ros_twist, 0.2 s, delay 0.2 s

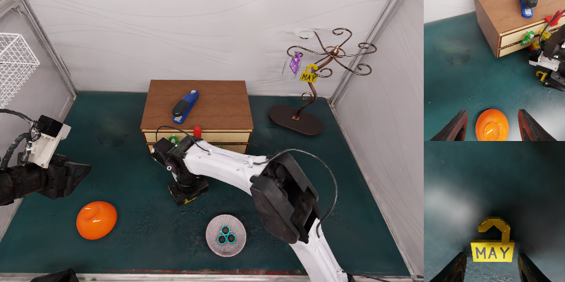R 270 44 15, 0 0 -100, 52 -85 0, 57. L 249 294 237, 69 -28 -67, -38 -93 0, 56. Camera -20 -4 688, 61 -3 -79, 0 -100 3

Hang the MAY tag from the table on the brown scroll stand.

right_twist: {linear: {x: 0.000, y: 0.001, z: -0.002}, angular: {x: 0.00, y: 0.00, z: 0.00}}
right_gripper: {position: 0.058}
left_twist: {linear: {x: 0.000, y: 0.000, z: 0.000}, angular: {x: 0.00, y: 0.00, z: 0.00}}
left_gripper: {position: 0.056}
